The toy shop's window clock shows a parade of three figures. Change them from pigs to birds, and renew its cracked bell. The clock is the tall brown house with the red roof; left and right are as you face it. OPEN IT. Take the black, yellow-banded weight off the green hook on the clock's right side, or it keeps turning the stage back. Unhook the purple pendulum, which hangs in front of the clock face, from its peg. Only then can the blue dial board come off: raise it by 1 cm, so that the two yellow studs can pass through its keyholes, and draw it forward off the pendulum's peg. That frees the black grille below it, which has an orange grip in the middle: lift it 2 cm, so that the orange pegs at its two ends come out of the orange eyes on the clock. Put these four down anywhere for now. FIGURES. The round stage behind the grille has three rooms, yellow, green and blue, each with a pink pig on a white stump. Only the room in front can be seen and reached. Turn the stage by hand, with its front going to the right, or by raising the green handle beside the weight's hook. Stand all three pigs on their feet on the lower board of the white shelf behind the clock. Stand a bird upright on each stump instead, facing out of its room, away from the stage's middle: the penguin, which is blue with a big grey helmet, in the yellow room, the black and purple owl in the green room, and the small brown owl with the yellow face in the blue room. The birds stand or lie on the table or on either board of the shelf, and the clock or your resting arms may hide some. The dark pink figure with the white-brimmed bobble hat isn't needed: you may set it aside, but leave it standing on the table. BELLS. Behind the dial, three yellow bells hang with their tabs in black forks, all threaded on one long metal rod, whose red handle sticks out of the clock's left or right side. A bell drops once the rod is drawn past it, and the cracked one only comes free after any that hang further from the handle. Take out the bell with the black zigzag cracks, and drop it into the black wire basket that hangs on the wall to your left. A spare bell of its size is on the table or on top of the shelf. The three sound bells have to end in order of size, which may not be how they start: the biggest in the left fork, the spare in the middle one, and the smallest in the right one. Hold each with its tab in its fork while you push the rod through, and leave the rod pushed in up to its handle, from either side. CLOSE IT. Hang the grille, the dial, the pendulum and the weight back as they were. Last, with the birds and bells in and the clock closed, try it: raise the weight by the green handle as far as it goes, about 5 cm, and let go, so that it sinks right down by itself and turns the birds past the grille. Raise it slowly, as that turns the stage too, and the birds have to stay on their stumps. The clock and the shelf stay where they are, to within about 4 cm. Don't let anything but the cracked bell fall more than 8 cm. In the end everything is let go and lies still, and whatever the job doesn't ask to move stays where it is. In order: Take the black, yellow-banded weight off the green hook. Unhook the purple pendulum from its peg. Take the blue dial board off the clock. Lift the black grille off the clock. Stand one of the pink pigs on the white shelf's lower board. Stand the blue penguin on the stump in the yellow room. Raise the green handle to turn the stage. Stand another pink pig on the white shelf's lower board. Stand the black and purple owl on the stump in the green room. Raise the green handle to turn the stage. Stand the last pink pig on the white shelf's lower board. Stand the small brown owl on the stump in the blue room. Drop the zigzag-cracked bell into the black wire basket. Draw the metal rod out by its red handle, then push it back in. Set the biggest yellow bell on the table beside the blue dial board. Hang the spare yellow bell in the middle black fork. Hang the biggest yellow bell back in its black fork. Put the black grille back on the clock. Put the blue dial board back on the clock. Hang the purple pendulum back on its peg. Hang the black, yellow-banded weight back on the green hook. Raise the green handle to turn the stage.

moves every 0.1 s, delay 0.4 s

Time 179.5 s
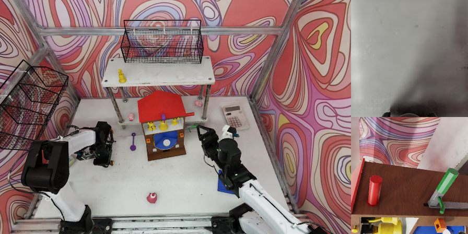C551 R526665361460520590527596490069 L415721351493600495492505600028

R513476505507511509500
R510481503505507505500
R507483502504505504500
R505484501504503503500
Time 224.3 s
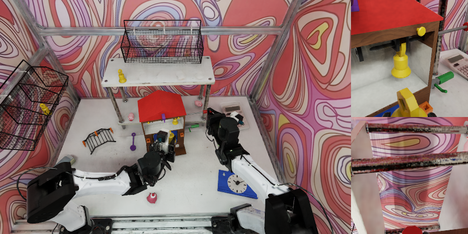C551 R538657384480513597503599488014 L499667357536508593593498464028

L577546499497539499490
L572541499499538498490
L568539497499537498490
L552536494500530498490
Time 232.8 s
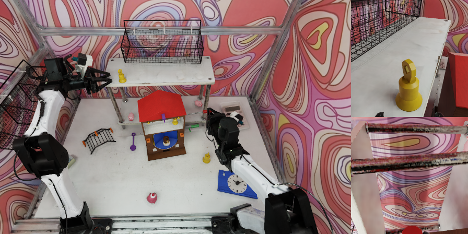C551 R538657384480513597503599488014 L435628404592511537538498407039

L507498509502497501500
L501500507501497501500
L499501507501497501500
L499501506
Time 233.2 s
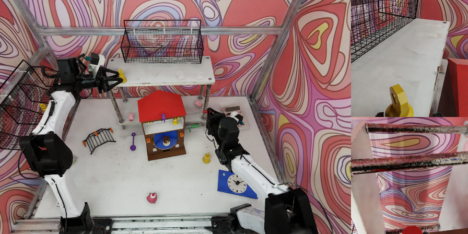C551 R538657384480513597503599488014 L445628406593511536536499407039

L499501506
L500501505
L500501504
L501501503
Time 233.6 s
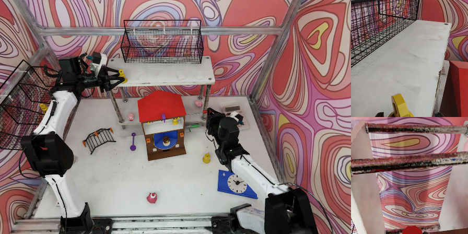C551 R538657384480513597503599488014 L446628407592511537537500407039

L501501502
hold
hold
hold
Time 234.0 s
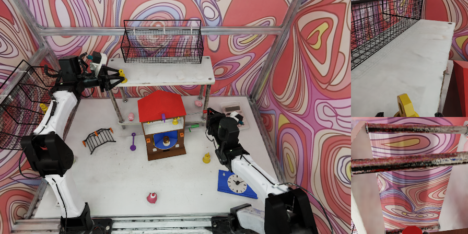C551 R538657384480513597503599488014 L446628408591511539539501408039

L500502501
L500503501
L500503501
L500503501
L500503501
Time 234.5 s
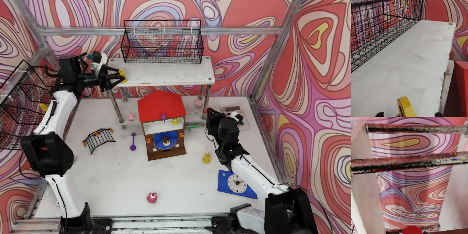C551 R538657384480513597503599488014 L446627408591511539539501408039

L500503501
hold
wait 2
L500500499500500500473
L500500499500500500473
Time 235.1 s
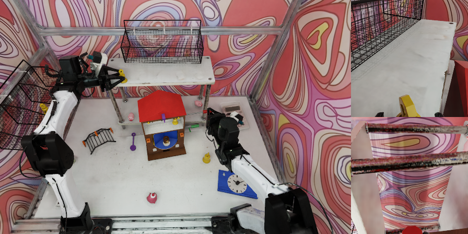C551 R538657384480513597503599488014 L446628408591511539539501408039

L500500499500500500487
L500500499500500500491
L500500499500500500491
L500500499500500500490
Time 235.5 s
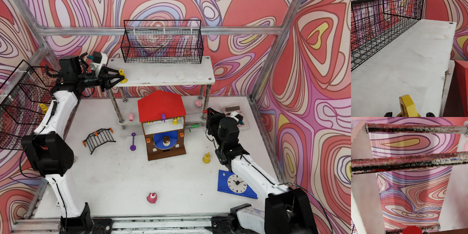C551 R538657384480513597503599488014 L446628408591511539539501408024

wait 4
L496493497
L492486495
L476482487
L463478479501499500490
L453472465505494502490
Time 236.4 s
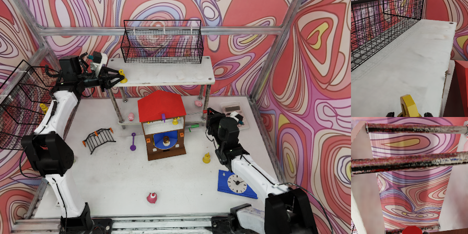C551 R538657384480513597503599488014 L446628408591511539539501408022

L452462451510489504490
L467452434515485506490
L479447428520483508490
L498464437519482508490
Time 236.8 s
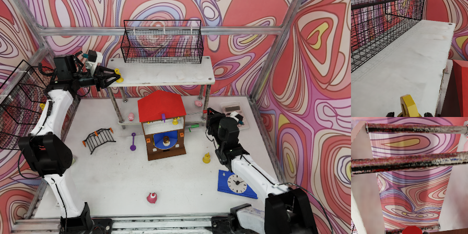C551 R538657384480513597503599488014 L439626407590512541541499409022

L510483451516481506490
L526507466510481502490
L539518475506481499490
L543518480506481497490
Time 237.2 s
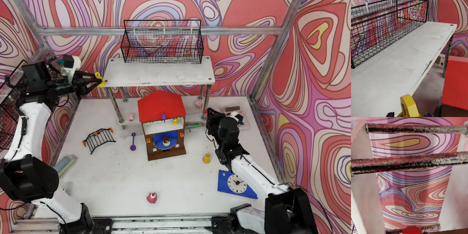C551 R538657384480513597503599488014 L429616388583511555554510416022

L539512482508479496490
L531506485509478496490
L527504487509478495490
L524503489508478494490
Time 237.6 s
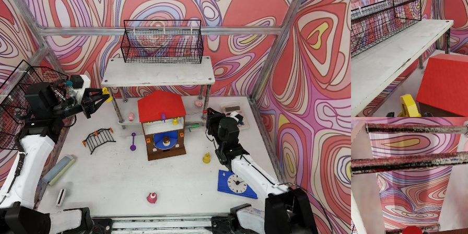C551 R538657384480513597503599488014 L442622372575511565563517424022

L522504490508477494490
L521504490507477493490
L520503490507477493490
L520503490508476492490
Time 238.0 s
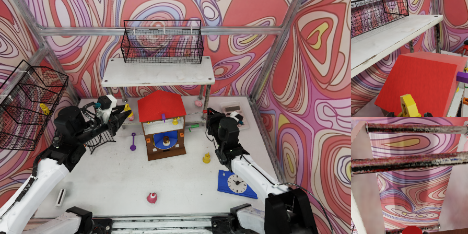C551 R538657384480513597503599488014 L460631362569509571569518430022

L523505490507476491490
L525517493506475490490
L525524495505475489490
L512529507503476486490
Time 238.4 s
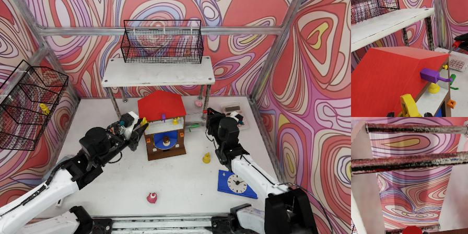C551 R538657384480513597503599488014 L475640353562507578576520438022

L499529517502478484490
L486518525502483483490
L482508527503487483490
L481496529503492485490
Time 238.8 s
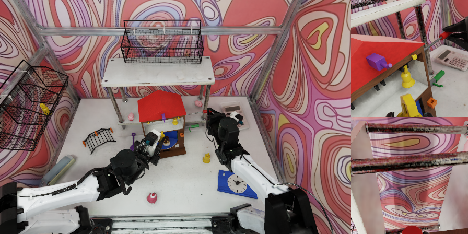C551 R538657384480513597503599488014 L490654347552506585583522449022

L482490529503495488490
L491488525503500491490
L500490521502505495490
L505493513501506497490
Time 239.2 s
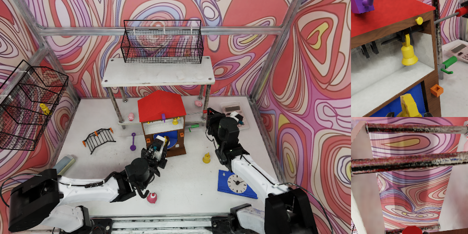C551 R538657384480513597503599488014 L489666352539504592590516460022

L506491508501505497490
L506489504502503496490
L504489504502502497490
L502489505502500497490
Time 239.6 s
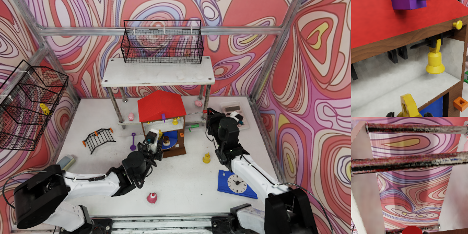C551 R538657384480513597503599488014 L485666360537501593592511463022

L501488506502500497490
L501489505502499497490
L500493504
L500497501
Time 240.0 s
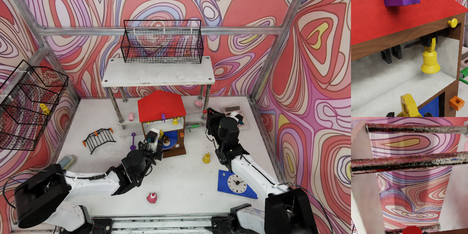C551 R538657384480513597503599488014 L486666360541502591591511459022

hold
hold
hold
hold
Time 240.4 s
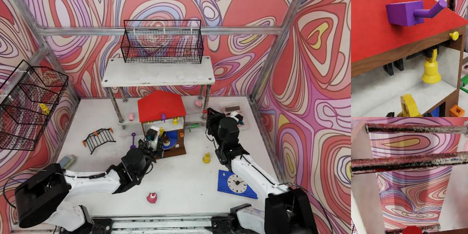C551 R538657384480513597503599488014 L487664361541500591591509459022

hold
hold
L500500503500497498490
L501501506500494496490
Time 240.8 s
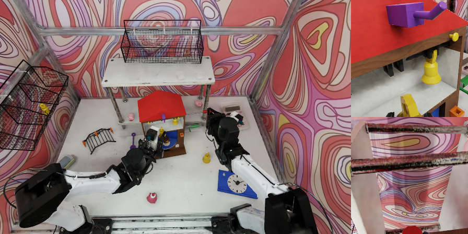C551 R538657384480513597503599488014 L487664361541499591591509459022

L502501507500493496490
L502500507500492495490
L501497507501492495490
L502496505501494495490
L502496504501496497490
L502496504501497498490
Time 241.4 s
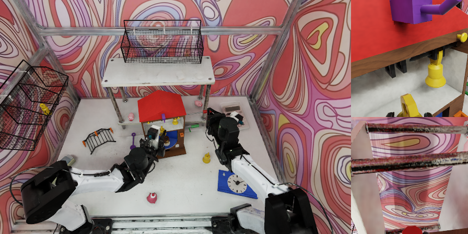C551 R538657384480513597503599488014 L487665364536498593593507464022

L503496504
L503499505500498499490
L503501506
L503502505500498500490
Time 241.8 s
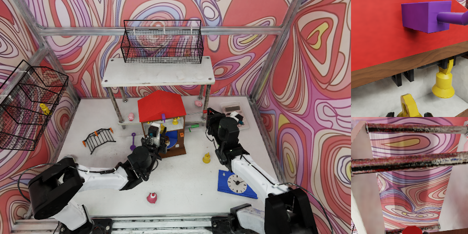C551 R538657384480513597503599488014 L487664366531496595595503469022

L502502503
L500502502
hold
hold
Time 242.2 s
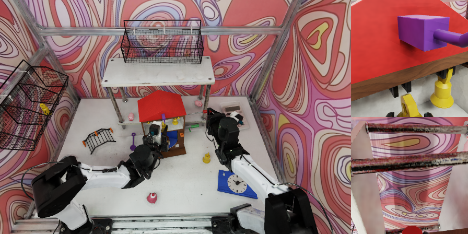C551 R538657384480513597503599488014 L489663368530495595595502470023

hold
hold
hold
hold
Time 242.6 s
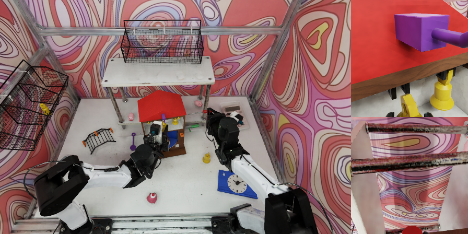C551 R538657384480513597503599488014 L489663368529494596596502471023

hold
hold
L499502494499498502490
L497504487498496503490
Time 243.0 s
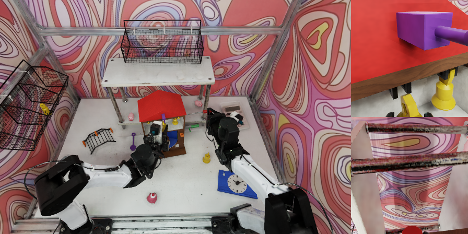C551 R538657384480513597503599488014 L489663369528495596596502472023

L495504480498497503490
L494504474498500503490
L493503485499500503490
L493501499499498502490
L497501508500497502490
L500500511500498502490
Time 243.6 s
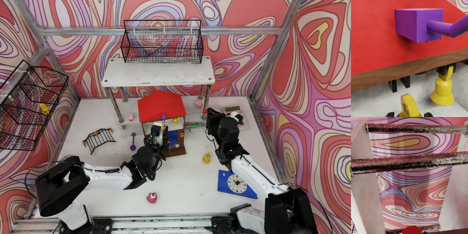C551 R538657384480513597503599488014 L489664366526495597597502474023

L501500514500497502490
L501500514500497502490
L501501509
L500503504
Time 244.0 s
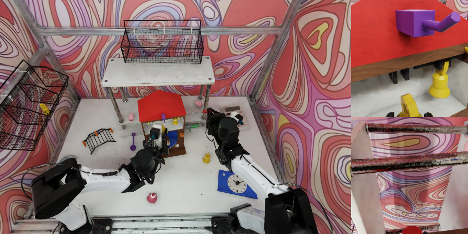C551 R538657384480513597503599488014 L488663365525495597597502475023

L498503502
L498503501
L498503501
L498504501
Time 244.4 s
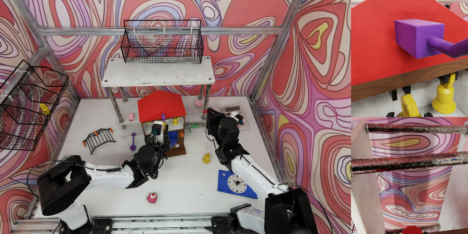C551 R538657384480513597503599488014 L489662368523494597597501477023

L499503501
L499503500
L499502500
hold
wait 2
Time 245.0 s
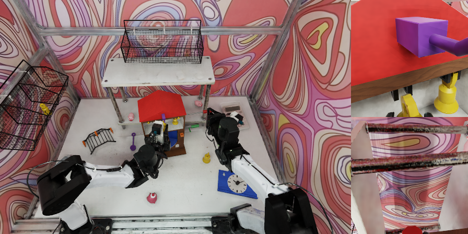C551 R538657384480513597503599488014 L489663369522495597597503478023

hold
hold
L500500500
hold
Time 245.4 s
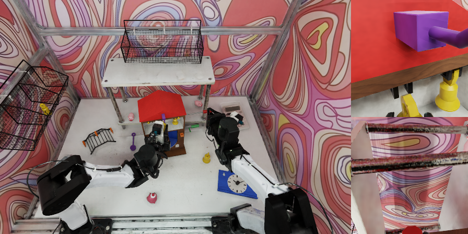C551 R538657384480513597503599488014 L488663369522496597598504478023

L500500501
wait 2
L500500501
L500500502
hold
L500500502
L501500502
L502499502500500499490
L502500502
L503499501
L503499502
L503499502
L503499503
L503500503500499500490
L502501503
L500500500500500500490
L500500500
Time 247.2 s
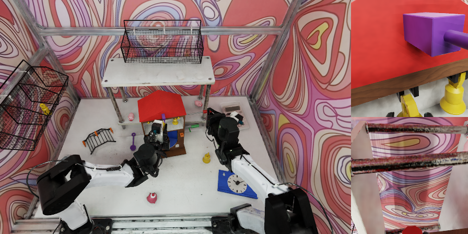C551 R538657384480513597503599488014 L488663370521496598598504479023

hold
hold
L499501496500501501490
L499503491499502502490
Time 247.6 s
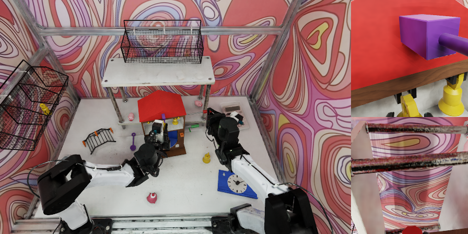C551 R538657384480513597503599488014 L488663370521496598598503479023

L498504486499503504490
L496506482498504505490
L495502478499505504490
L497499475500506503490
L501499486500504502490
L504500498
L505500506500500501490
L507499509
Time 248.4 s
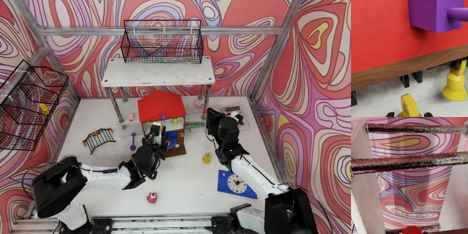C551 R538657384480513597503599488014 L486664367522498597597506478023

L507498512501499500490
L505499513
L505500508
L504499504
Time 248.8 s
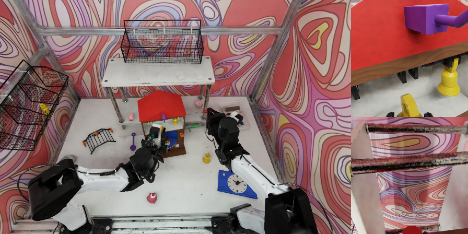C551 R538657384480513597503599488014 L486663365524497597597506476023

L504500500
L504500500
L504500500
L504500500
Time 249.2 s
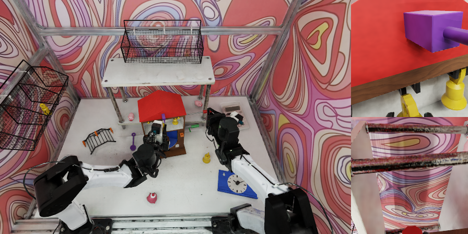C551 R538657384480513597503599488014 L487663369522497598598506479023

L504500500
L503501500
L502501500
hold
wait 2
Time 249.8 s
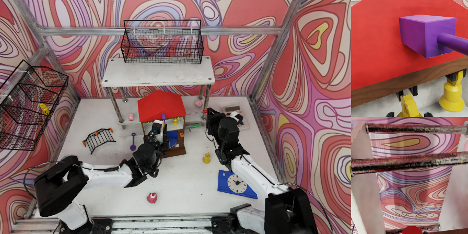C551 R538657384480513597503599488014 L488663369523497597597506478023

hold
L500500501
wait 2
L500501502
L500501502
L500501502
L500500502
hold
L501500502
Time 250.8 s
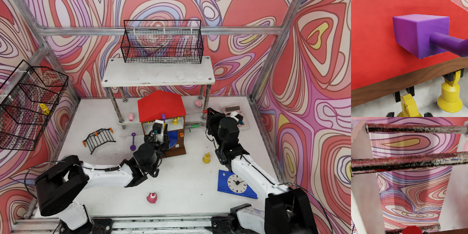C551 R538657384480513597503599488014 L488663369523497597597507477023

L501500502500499500490
hold
hold
L499500501
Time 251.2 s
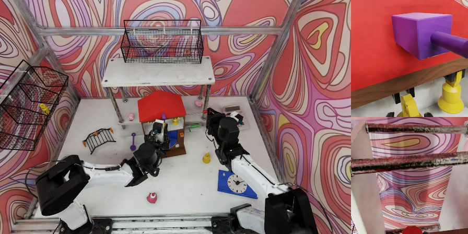C551 R538657384480513597503599488014 L488663370523497597597507477023

hold
L499500502
L499500502
L500500502
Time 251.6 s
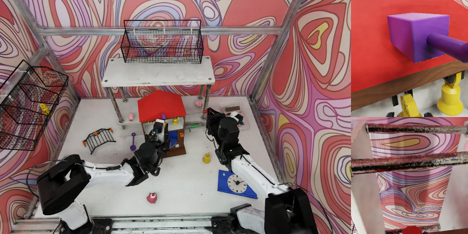C551 R538657384480513597503599488014 L489663370523497597597507477023

L500500503500499500490
L499500504
L499500506500498499490
L498500506
L498499508500498499490
L498498508501498499490
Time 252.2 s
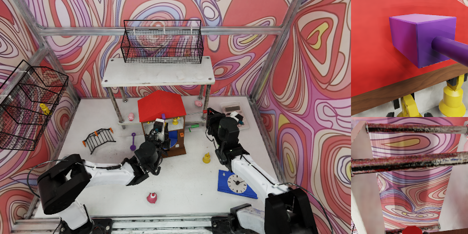C551 R538657384480513597503599488014 L489663371522497597597507478023

L498498508
L500500500500500500490
L500500500
L499500499
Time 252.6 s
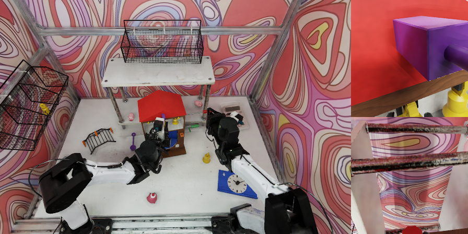C551 R538657384480513597503599488014 L488662372521496598598506480022

hold
L498500498
L498500498
L498502499
L498503499
L497503500500499501490
L497503502
L497502503
L497501504500499500490
L497501504
L497501504
L497501504
L497501504
L497501504
L498502503
hold
L500500498
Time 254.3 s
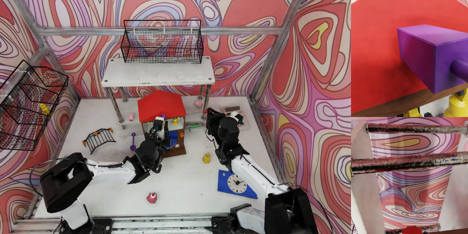C551 R538657384480513597503599488014 L488662373520495598598505480023

L500499498
L500499498
L500499498
L500499498
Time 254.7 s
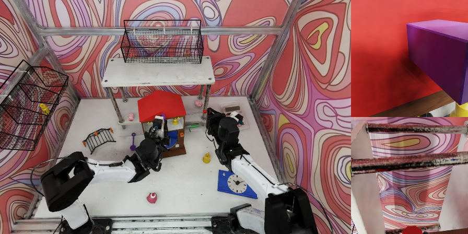C551 R538657384480513597503599488014 L488662374519496598598506481023

L500499498
hold
R498500499
R495500498
R494500498
R492500498
R491500498
R492501498
R492501498
R491501498
R491501499
R490501499
